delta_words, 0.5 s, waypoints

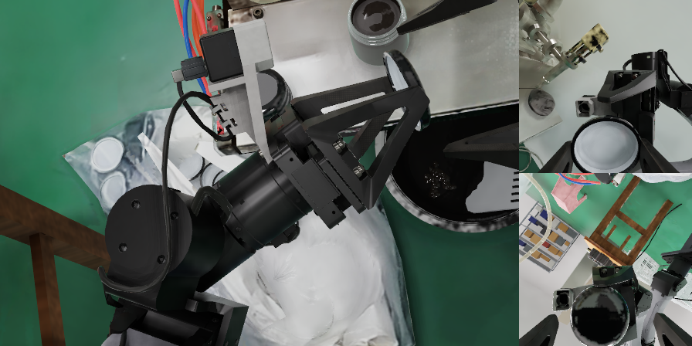R 11 458 207, -91 41 -1, 27 58 -77, 89. L -20 458 201, 84 -11 53, 25 -79 -56, 59. Camera 1013, -24 92 31, 97 25 0

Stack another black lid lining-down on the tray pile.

R left 12 up 3 away 1 tipaway 1 open 1 L right 1 down 2 close 7
